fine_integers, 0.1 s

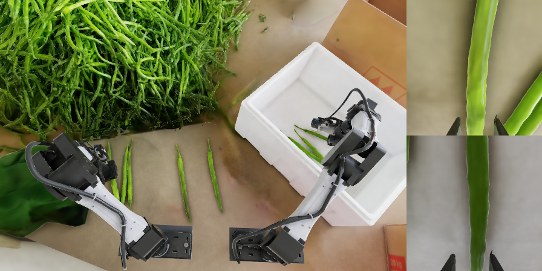R 411 -490 51, 3 -3 -100, 90 -44 4, 30. L 230 414 34, -2 -2 -100, 38 -93 2, 29. Camera 46 23 1030, 35 2 -94, 3 -100 -1
41087,-48972,5109,26288,16380,133,2965,23010,41404,3428,30627,6018,-344,2930

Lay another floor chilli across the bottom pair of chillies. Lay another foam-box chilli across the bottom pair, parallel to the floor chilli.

41388,-49145,3454,26206,16347,155,2985,23267,41662,1836,30775,5887,-244,2937
